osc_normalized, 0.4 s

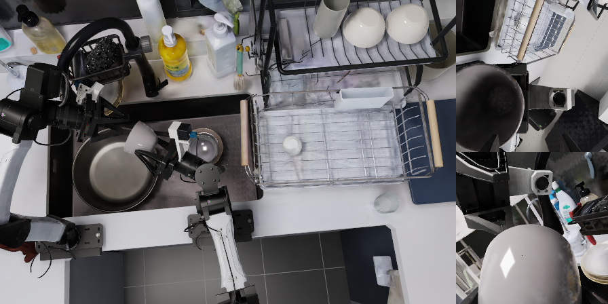R 188 -71 493, 50 85 16, 77 -35 -54, 72. L 220 -27 563, -9 -86 -50, 32 -50 81, 50. Camera -105 -261 1447, 26 -1 -97, -9 -100 -2

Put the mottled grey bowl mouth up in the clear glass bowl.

[0.000, 0.000, 0.000, 0.000, 0.000, 0.000, 0.33, -0.008, -0.029, -0.018, 0.000, -0.001, -0.007, -0.06]
